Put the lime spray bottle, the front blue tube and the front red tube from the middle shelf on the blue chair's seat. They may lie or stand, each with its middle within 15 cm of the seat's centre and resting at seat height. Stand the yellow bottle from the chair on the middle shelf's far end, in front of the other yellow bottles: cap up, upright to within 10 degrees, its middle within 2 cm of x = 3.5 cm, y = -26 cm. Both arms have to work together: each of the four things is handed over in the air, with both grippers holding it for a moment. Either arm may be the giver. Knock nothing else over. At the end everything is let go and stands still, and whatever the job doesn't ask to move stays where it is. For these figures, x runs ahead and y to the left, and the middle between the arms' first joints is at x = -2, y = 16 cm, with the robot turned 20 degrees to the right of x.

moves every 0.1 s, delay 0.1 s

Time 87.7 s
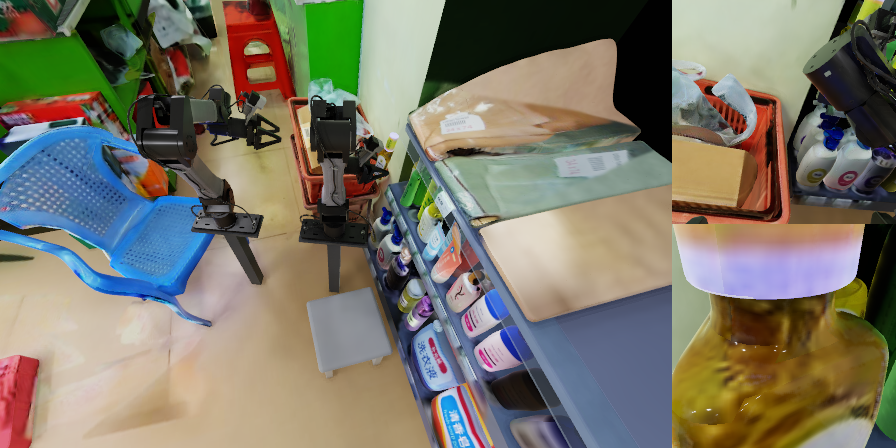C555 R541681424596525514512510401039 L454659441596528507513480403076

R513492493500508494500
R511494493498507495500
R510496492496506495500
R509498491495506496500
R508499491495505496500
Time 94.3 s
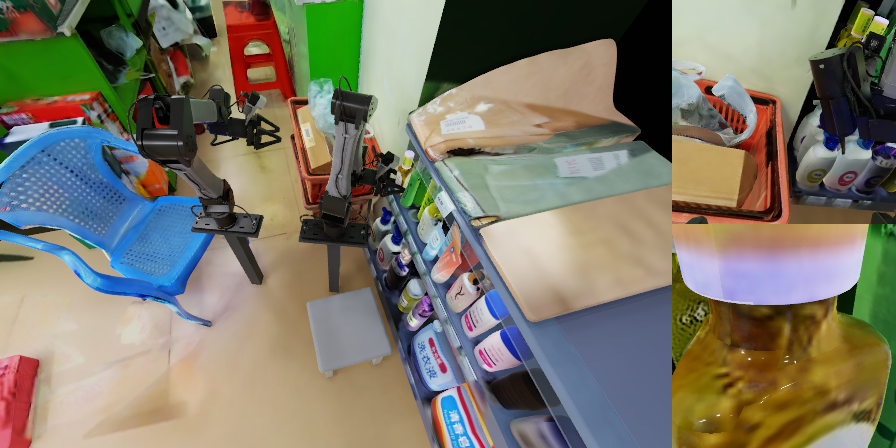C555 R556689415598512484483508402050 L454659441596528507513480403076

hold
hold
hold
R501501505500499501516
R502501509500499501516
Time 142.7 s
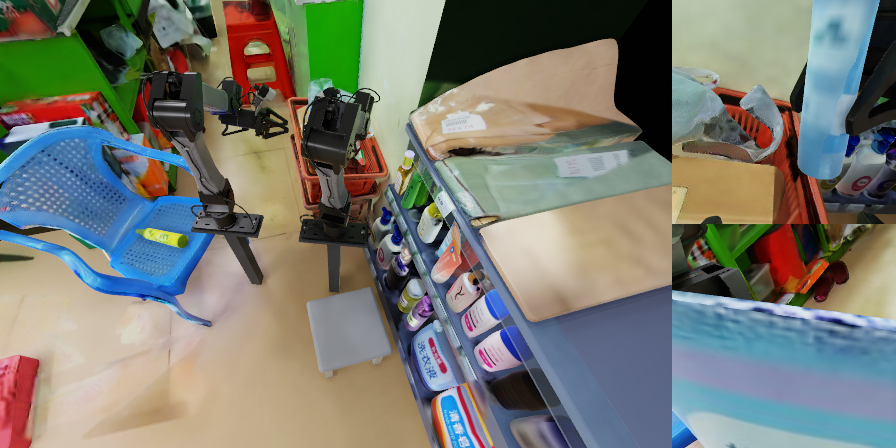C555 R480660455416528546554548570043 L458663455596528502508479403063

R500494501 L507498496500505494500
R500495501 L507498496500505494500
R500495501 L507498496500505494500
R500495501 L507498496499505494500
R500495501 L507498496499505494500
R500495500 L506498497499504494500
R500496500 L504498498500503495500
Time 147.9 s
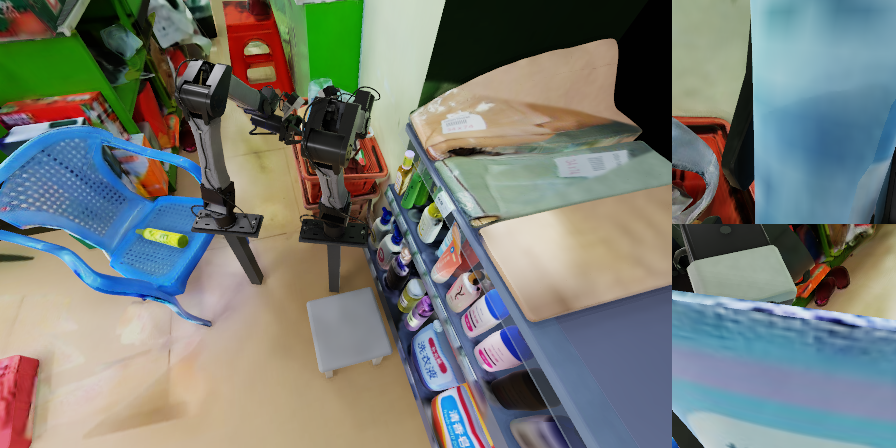C555 R480658456415527546553546571043 L478669450593519469475473407063

L500493494500501497500
L500493494500501497500
L500493494501501497500
L501493494501501497500
L501493495501501497500
L500493494501501497500
L500494494500501497500
L500494494500501497500
L500494494501501497500
L500494494501501497500
L501494494501501497500
L500494494500501497500
L500494494500501497500
L500494494500501497500
L500494494500501497500
L500494494501501497500
L501494494501501497500
L501494494501501497500
L500494494500501497500
L500494494500501497500
L500494494500501497500
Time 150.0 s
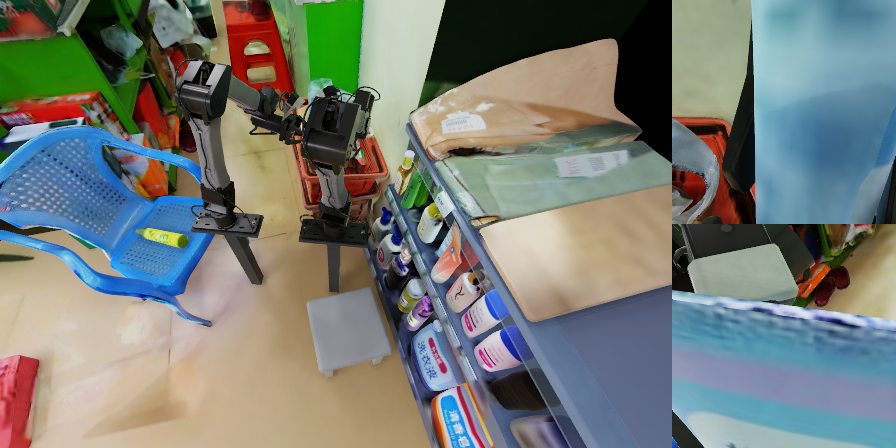C555 R480658456415527546553546571043 L478669450593519469475473407061

L500494494500501497500
L500494494500501497494
L500494494501501497494
L500494494501501497488
L500494494501501497488
L500494494501501497488
L500494494500501497488
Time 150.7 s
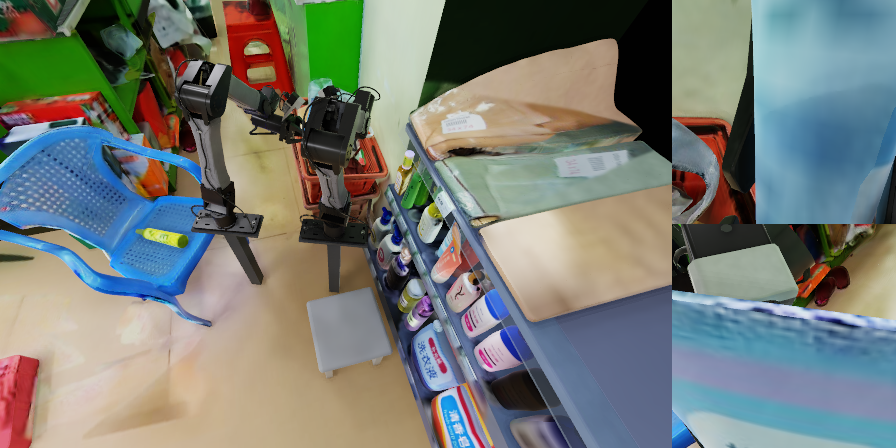C555 R480658456415527546553545571043 L478669450593519469475473407044

L500494495501501497488
L500495496500501498488
L500496497500501498488
L500496498500501498488
L501496498500501498494
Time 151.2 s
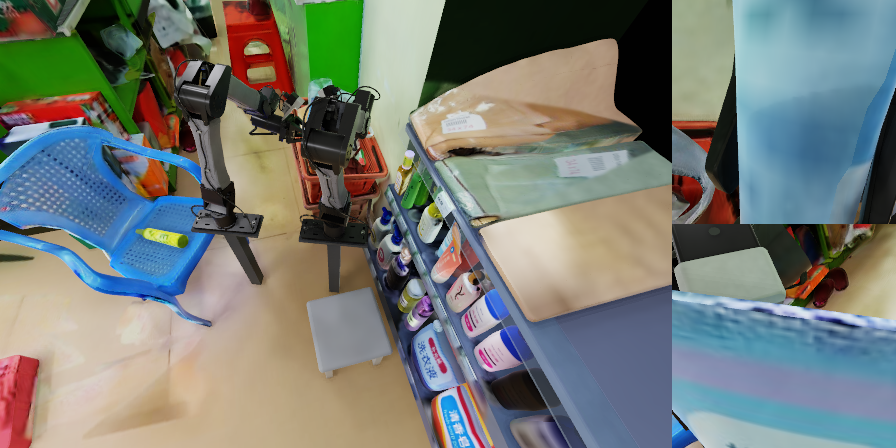C555 R480658456415527546553545572043 L478668449593518469474474407035

L501496498500501498494
L501496498500501498494
L501496498500501498504
L501496498
L501496498
R500501499499500501516 L501496498
R500501499499500501516 L501496498
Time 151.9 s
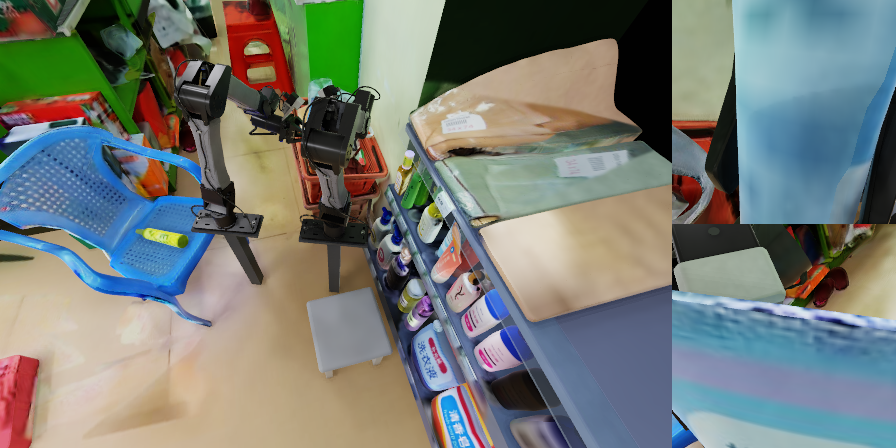C555 R480658456415527546553545571047 L478668449593518469474474407035

R500501500499500500511 L501496498
L501496498
L501496498
L501496498
R506498498 L501496498
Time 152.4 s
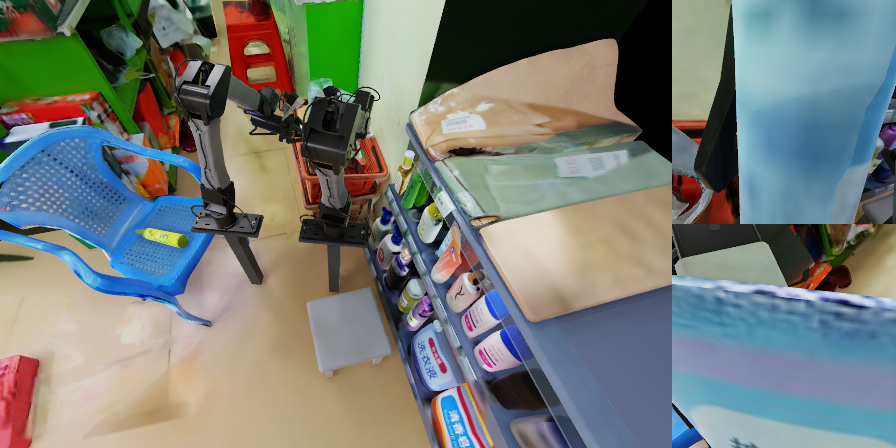C555 R479658455415527545553547571058 L478668449593518469474474407035

R511497495501501500500 L501496498
R520492490501504500500 L501496499
R528487487502507500500 L501496498
R532484482502512499500 L499495499
R533486477502515498500 L497495500
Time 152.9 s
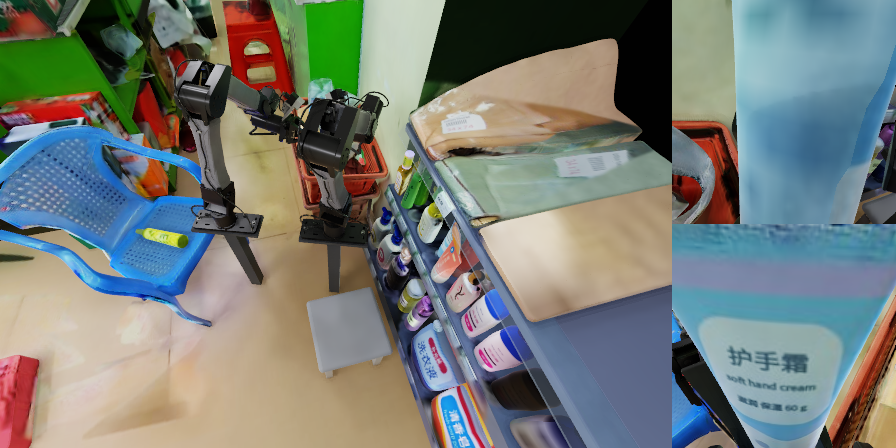C555 R489656450421528555561546564058 L478668449593518468473474407035

R521491482501511498500 L497495501
R520501478497512499500 L495494503
R522510475494516500500 L492495504500500497500
R529514471493521500514 L487494504498499497500
R530514471494523499514 L482495505496497498500
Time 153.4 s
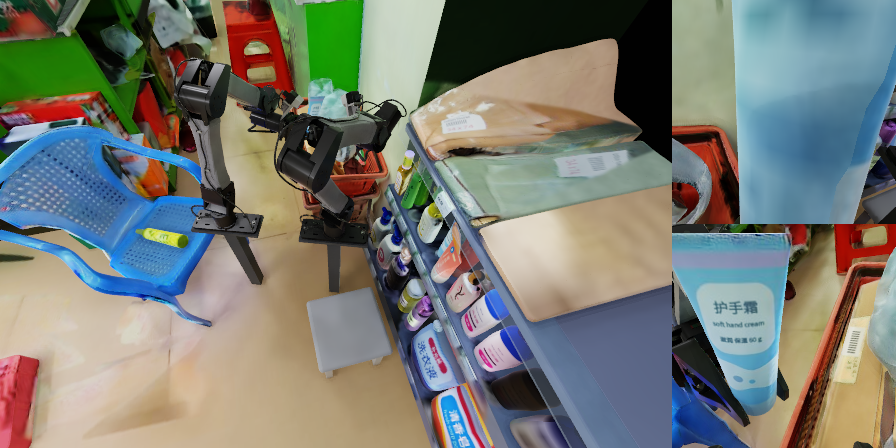C555 R501654441438529573576543548068 L477666449593518468472479406035

R529517474493523498507 L470499502491492502500
R529521475492523498500 L461501498487488505500
R518518483493516499500 L468502497488490504500
R517518485493514500500 L466501492487489506500
R519519484493515500500 L463499489488488508500
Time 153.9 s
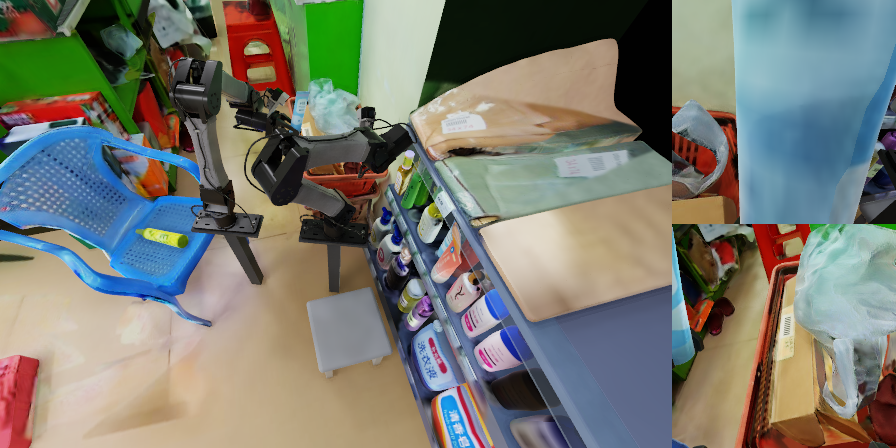C555 R510657433459532585587543525071 L465665451596518479485468406035

R521518484493516500500 L464499488488489508500
R521519482493517499500 L459500489487487510500
R522520481493518498500 L458504486485486510500
R519519483493516499500 L466506485486489509500
R520520482493517499500 L465505483485488510500
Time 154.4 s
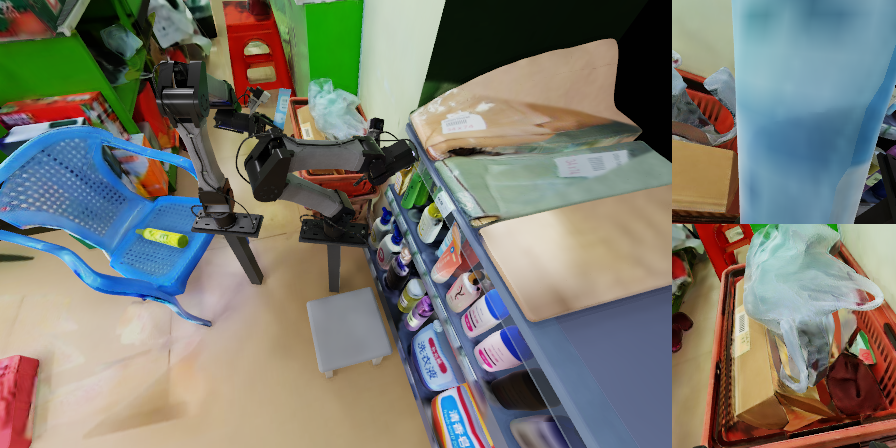C555 R519661426480536591591542503071 L451663449597523494505458409035

R522521480493518500500 L463506482484487510500
R518519483494515500500 L470507482485489509500
R519520481494516500500 L467506482484487509500
R521521478493518500500 L466507479481486509500
R517518481494515500500 L474507480483489507500
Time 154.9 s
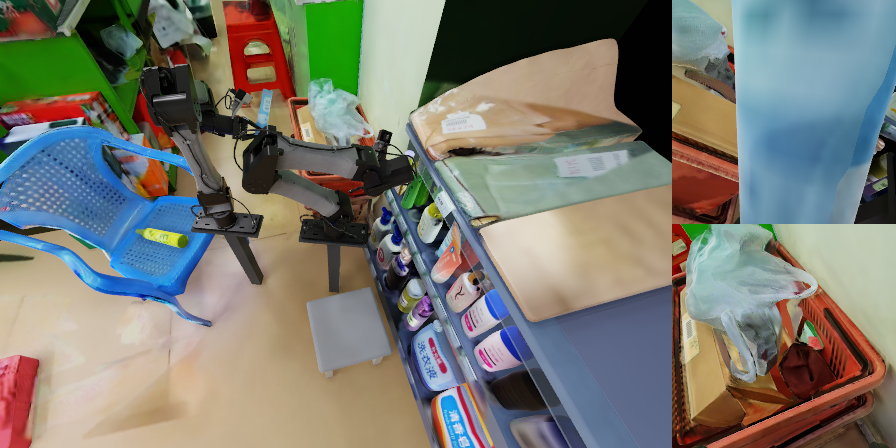C555 R527666419502540592590540481071 L439662446594533508524452416035

R518518479494516500500 L470507479482487508500
R520520476494518500500 L469509476481486508500
R525524468493523500500 L463509472479482509500
R526524466493523500500 L460509471478480509500
R526523465492523499500 L463510469477481509500
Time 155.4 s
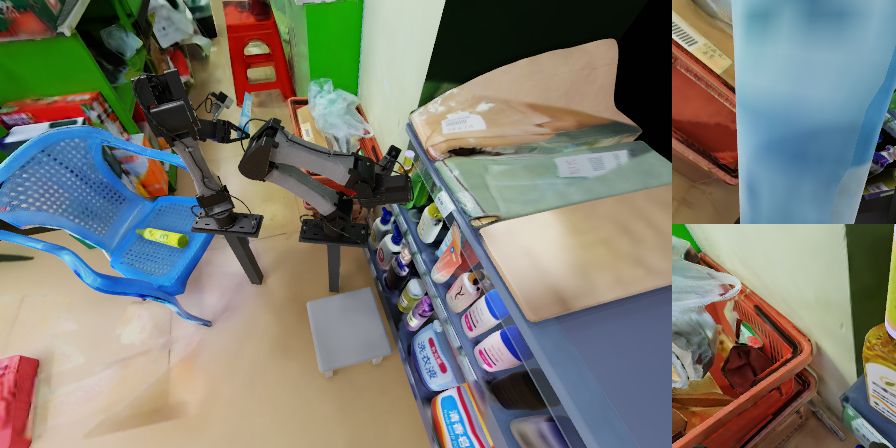C555 R535671408528543586581538455071 L424662442586544525548446430035

R526522463492522498500 L465512468476481508500
R519517473493515498500 L479511472480487505500
R519515471493515497500 L480511471481487504500
R520517467493517497500 L479511470480486504500
R517516471494515498500 L482510473482488503500
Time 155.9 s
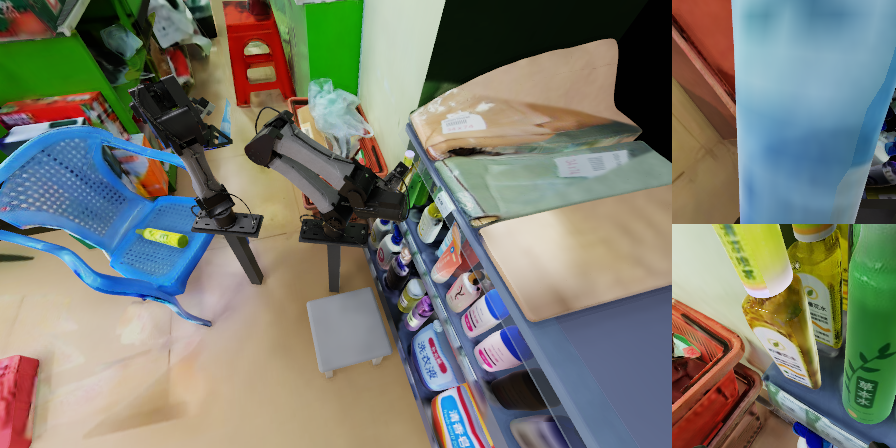C555 R543677395552546572565533432071 L411664435573558536568444453035

R518516468494516499500 L481510472482487503500
R519515464493517498500 L480510470482486503500
R517515466494516499500 L482508473483487503500
R517514463494517499500 L483509471483486503500
R518513459494518499500 L483509470483486503500
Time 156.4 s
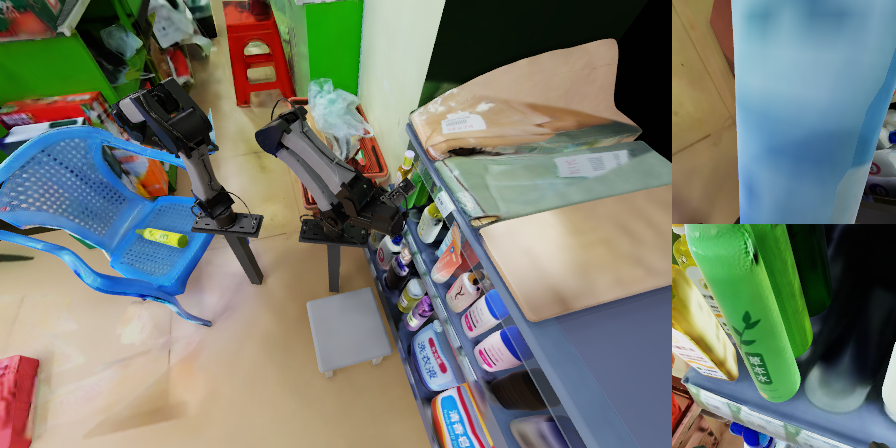C555 R548680384566547558552527419071 L402665430561568541579445473035

R517513461495517499500 L483509472484486502500
R517512458495518499500 L483509470483486502500
R517512455495518498500 L483510469483486502500
R516510455495518498500 L484509470484487502500
R515510453494519497500 L483509469483486503500
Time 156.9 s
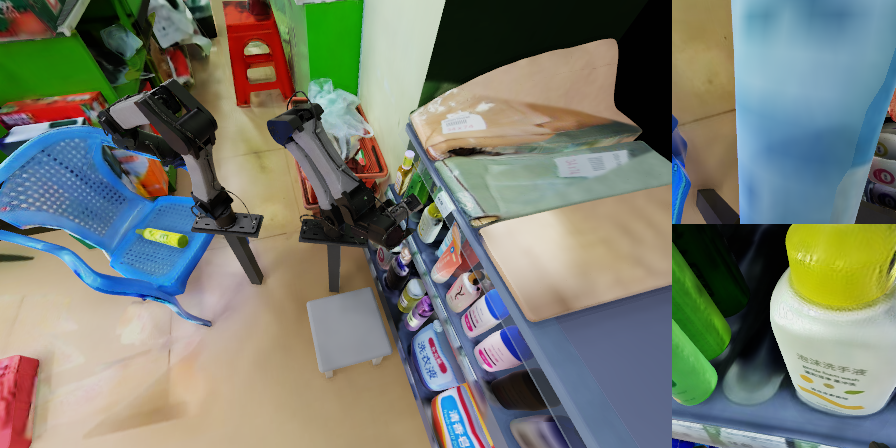C555 R552684372577547543536525410071 L394667423550575543585448493035

R514508451493520496500 L481510467483485503500
R512506454493518497500 L482509469484486503500
R512505452493518496500 L478511467483485504500
R511504450493519496500 L475514464482483506500
R508503460494516497500 L478511470485487505500
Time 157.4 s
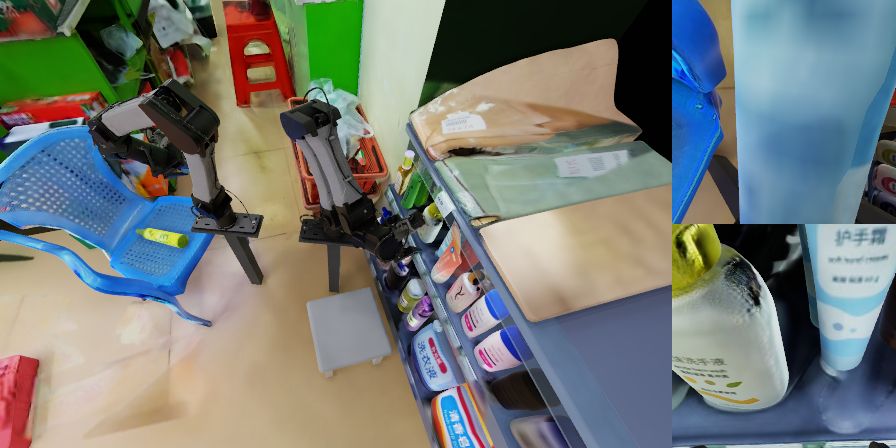C555 R555687358585545525518520404071 L387670414539583540586452516035

R507501462493515497500 L476514468484486506500
R507498462492515496500 L474517465483485506500
R504501467494513497500 L477515469484486505500
R503501468495513498500 L477519466483485505500
R503499469495512498500 L476522464482484504500
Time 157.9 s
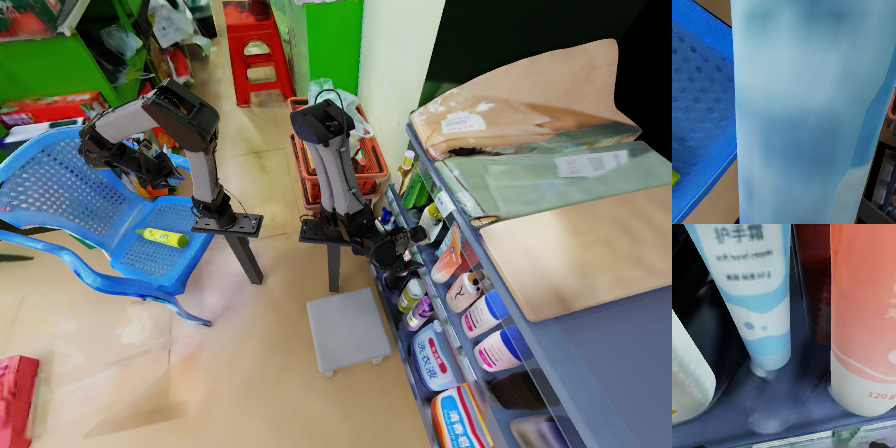C555 R556687348589543512505516401071 L378674405524591534585463538035

R502499473496511498500 L479521466484485503500
R501500475496511499500 L479525463483485502500
R501499476496510498500 L479528461482484502500
R500501479497509499500 L482527464483485501500
R500502481497509500500 L481528462483484502500
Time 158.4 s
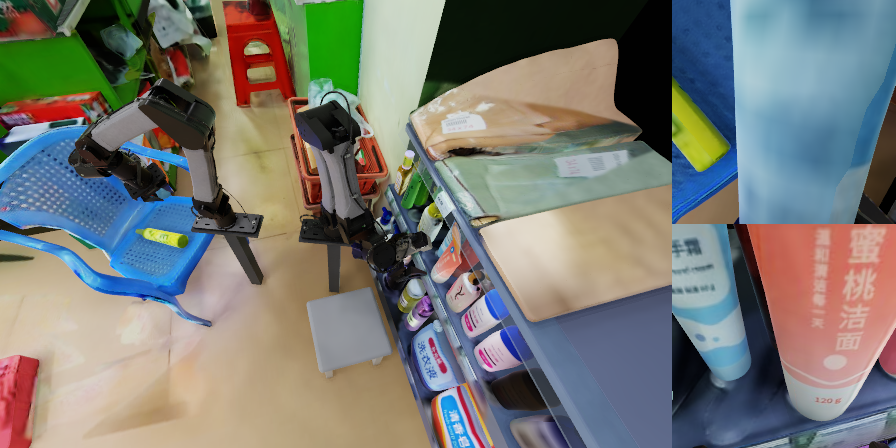C555 R557687342591541505499514401071 L371680396514596524578474557035

R500501483497508500500 L479530460482483503500
R499501485497508500500 L481528461483484502500
R499502487498507500500 L480530460482484503500
R499502489499506500500 L479531458482483503500
R499502489499506501500 L482530460483483503500
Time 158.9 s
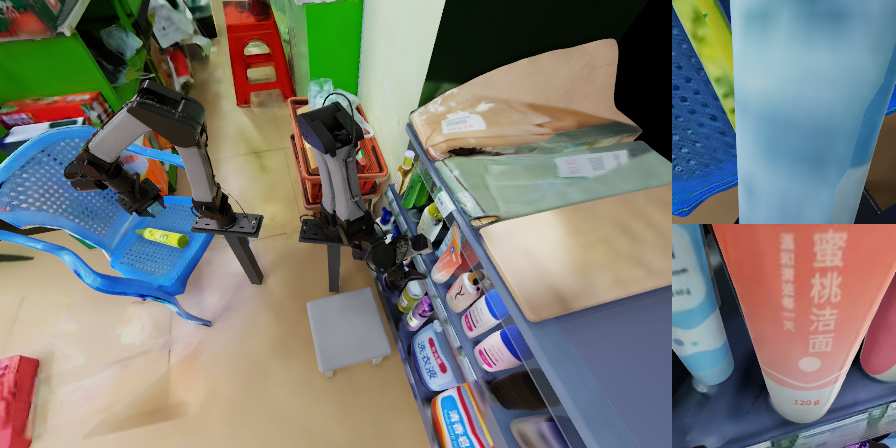C555 R557687341591540502497512401071 L364688388508599514569485571035

R499502490499505501500 L482532459482483503500
R499502490499505501500 L482534458481482504500
R499502490499505501500 L485530463483485504500
R499502490499505501500 L486530462483484504500
R499502490499505501500 L485529462483485504500
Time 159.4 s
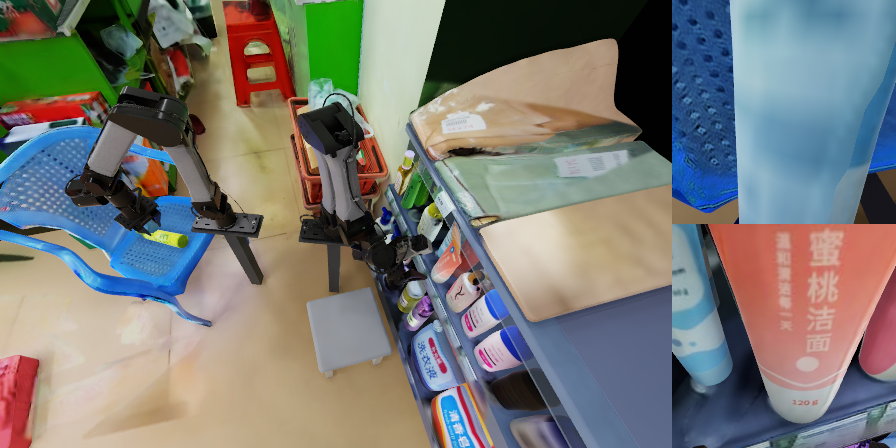C555 R557687341591540502497512401071 L359698380503600503557496582035

R499502490499505501500 L488524466485487503500
R499501491499505500500 L492525469487488502500
R499500493499503500500 L494523473488489503500
R499500496 L496524474488490502500
L499519477489492501500
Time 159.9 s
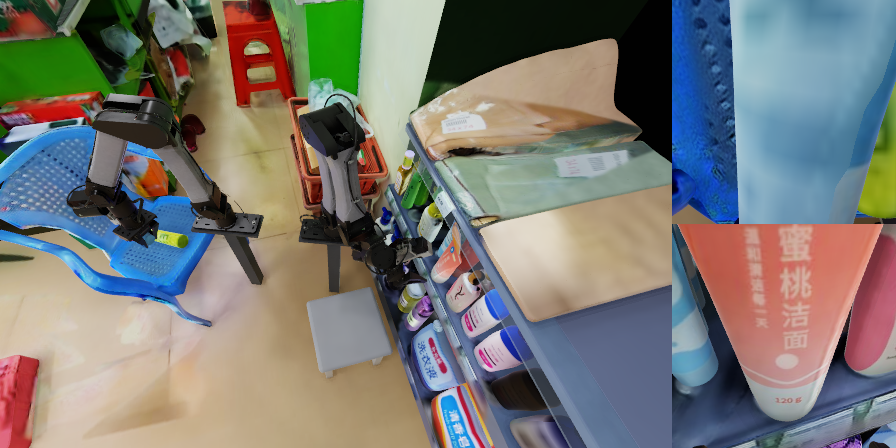C555 R556687338591541498493512401071 L355707374500600495549505587035

L499517480490493501500
L500516482491494500500
L503517483492494499500
L504516484492495499500
L505513484493495499500
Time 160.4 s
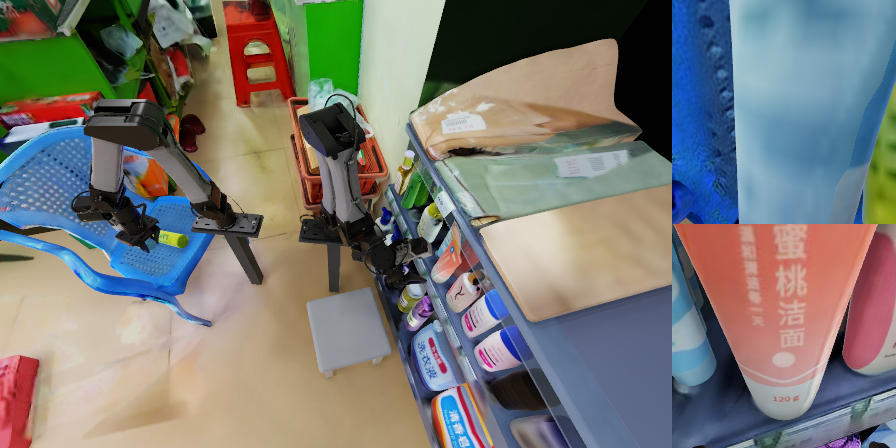C555 R556687338591541498493512401071 L354711373499600493547506588035

L505513484493495499500
L506514485493495498500
L507514486493496498500
L507512486493496498500
L506509486493496498500
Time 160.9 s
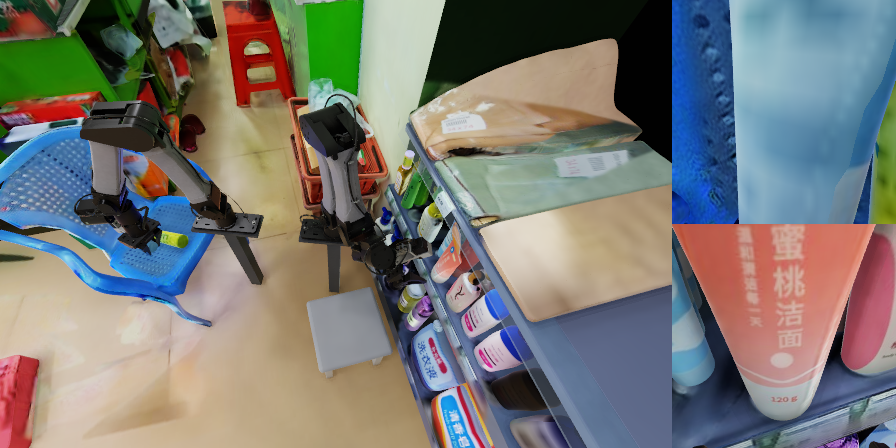C555 R556687338591541498492511401071 L354713373499600493547507588035

L505507486493496498500
L506507486493496498500
L506507486493496498500
L506507486493496498500
L507507486493496498500
L507507486493496498500
L507507486493496498500
L507507486493496498500
L507507486493496497500
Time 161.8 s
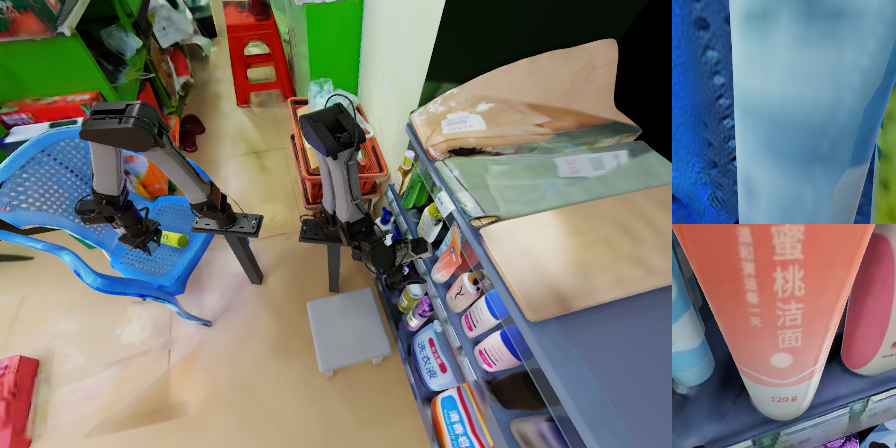C555 R556687338591541498492511401071 L354714373498600492547508588035

L506506488494496498500
L505504489494496498500
L504503489495496499500
L504503489495497498500
L505504490495497498500
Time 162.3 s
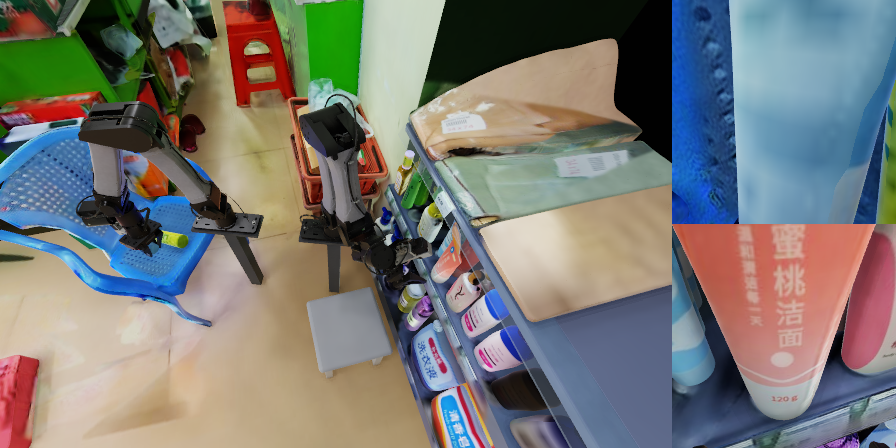C555 R556687338591541498492512401071 L355714372499600491546508589035

L504504490495497498500
L504503490495497499500
L504503490495497499500
L504503490495497499500
L504503490495497499500
L504503490495497499500
L504503491495497498500
L503503494497498499500
L502502497
L501501498
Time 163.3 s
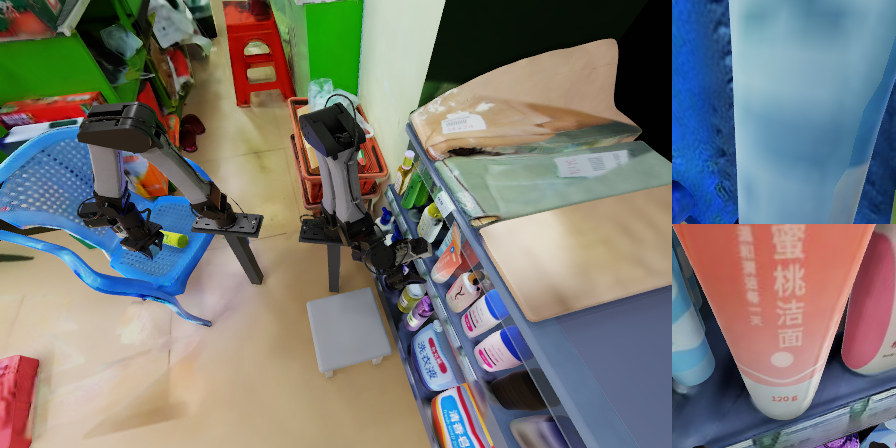C555 R556687338591541498492512401071 L356715370500599488544511589035

hold
hold
R503499502500498499505 L501507499
R506498504499496497505 L501514499
R510497503499493496500 L501521499
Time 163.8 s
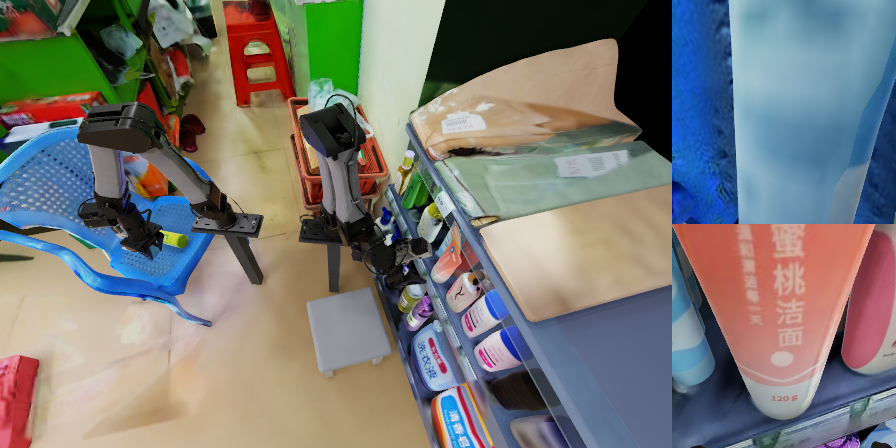C555 R557688338591541498492512401076 L356718370501599488544511589035

R512494502499491493500 L500523499
R517490502498488491500 L497520499
R521484499496486488500 L495517498
R525480498495485486500 L494514498
R526479500495485485500 L495512498
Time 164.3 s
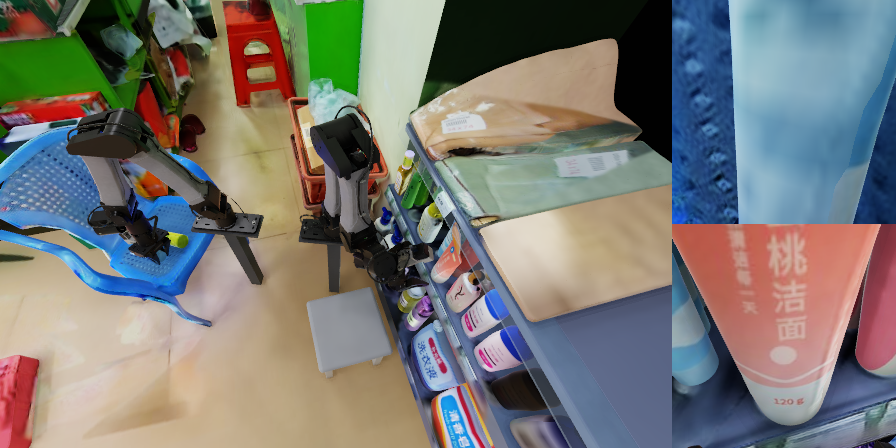C555 R560690338593537506500516401076 L357725370502599488544510589035

R526480503496485485500 L496510499
R525480504496487485500 L498509499
R525481503497489486500 L498506499
R525481503498490487500 L499503499
R523482501498492488500 L500501499499500500517
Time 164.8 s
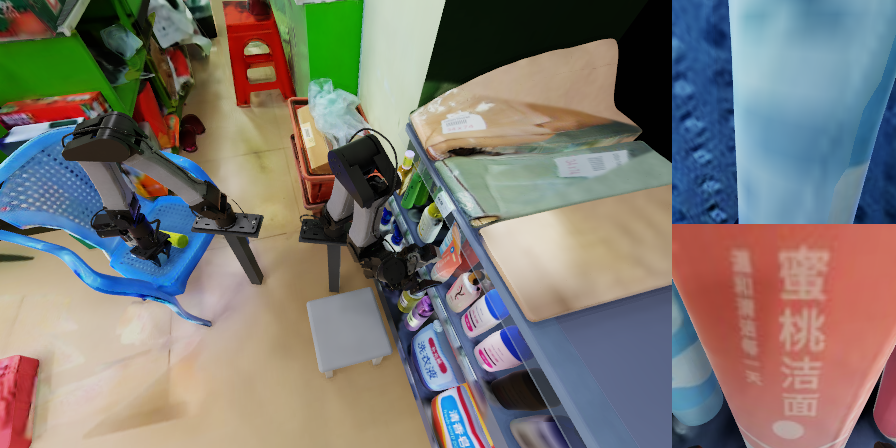C555 R567689338595526516513513402076 L356728370500599488544511589035

R521482499498494489500 L501501500499500499517
R517485501499495491496 L502502500500500499511
R515486501499495492500 L502503503
R512488502499496494500 L502496504
R509490502500496495500 L502490504
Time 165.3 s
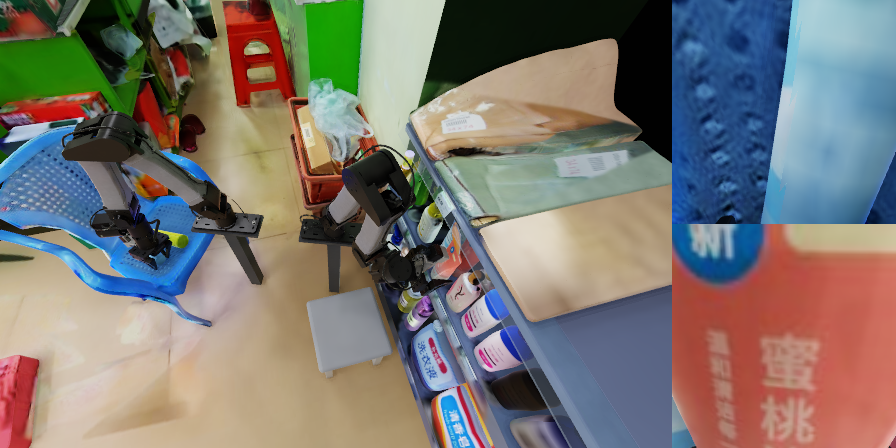C555 R572687337596519518516511402073 L355727369499599485543514589051

R507492503500496496500 L502478504
R506494503501496497500 L502466504
R506495503500496498500 L500458504
R505495503500496498500 L500461504
R505495503500496498500 L501467504
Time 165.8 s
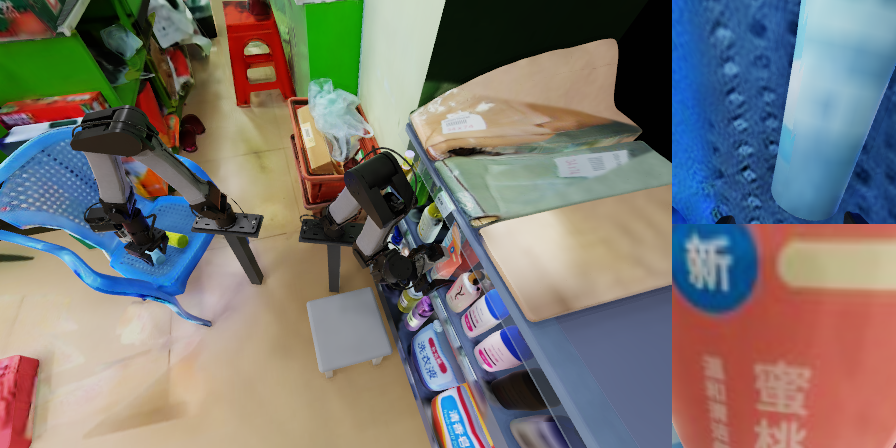C555 R573686337597518518516510402073 L355718369498599485543515589051

R505495504500496498500 L502473504502500497500
R505495504500496498500 L501480504502500498500
R505495504500496498500 L499481504
R505495504500496498500 L498481503
R505495504500496498500 L496479503
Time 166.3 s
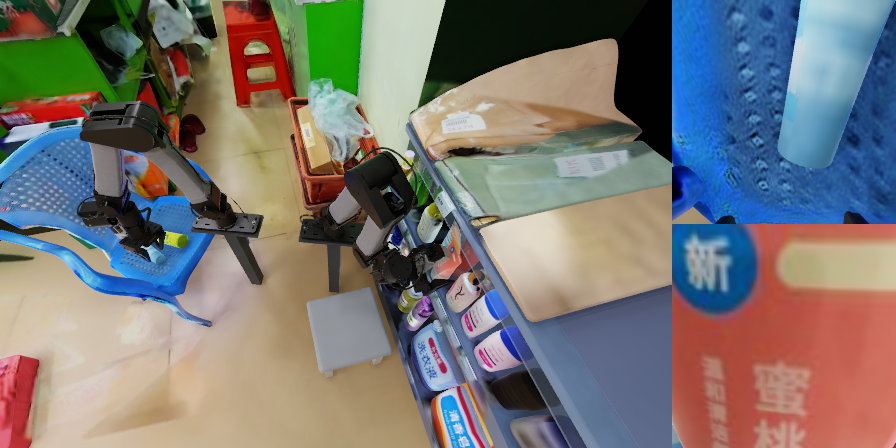C555 R573686337597518518517510402073 L357713369502599485543513589051

R504496503500497498500 L494478503
R503497502 L494479503
R502499501 L495480503
L495482503
L495484503
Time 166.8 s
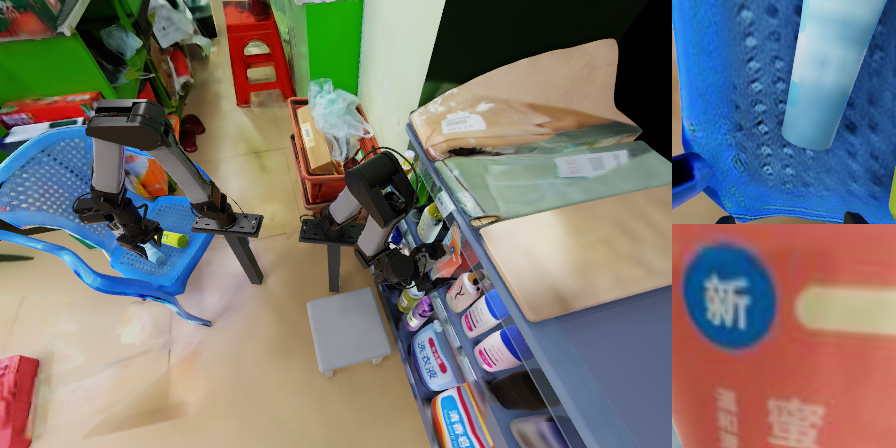C555 R574684338597516521519509402073 L356709369501599485543513589051

L495487503
L494488503
L494488503
L493488503
L493488502
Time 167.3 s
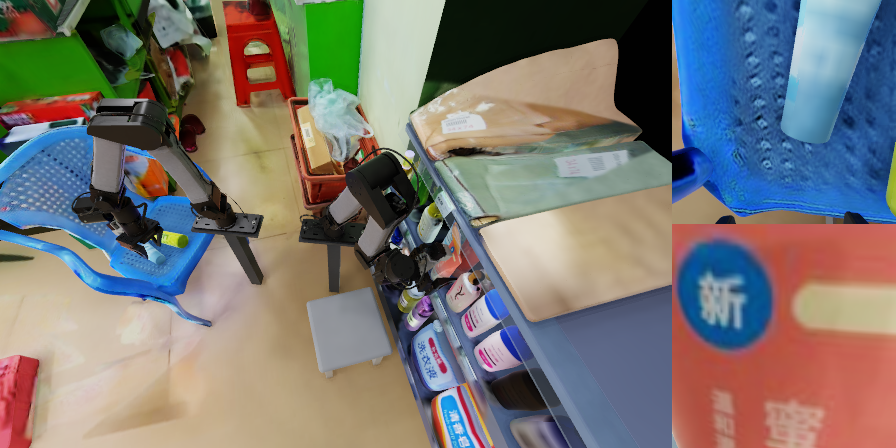C555 R574685338596516521520510402073 L357709369502599485543512589051

L493488502
L493488502
L492488502
L493488502
L493488502
L493488502
L493488502
L493488503
L493490502
L497495503
L499498503
L499498503
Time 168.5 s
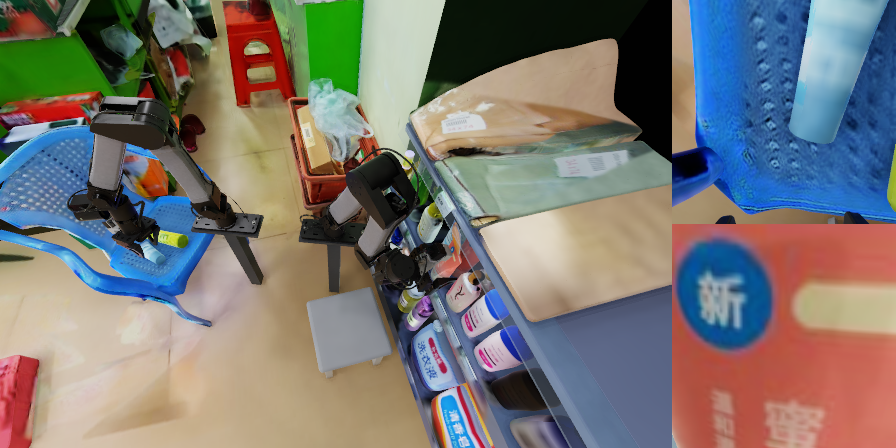C555 R574685338596516521520510402073 L355706369500599485543513589051

L499498503
L499498503
L498498503
L498498503
L498498503
L498498503
L498498503
R500500500500500500494 L498498502
R499500500500500500494 L498498502
R500500500500500500488 L499499502
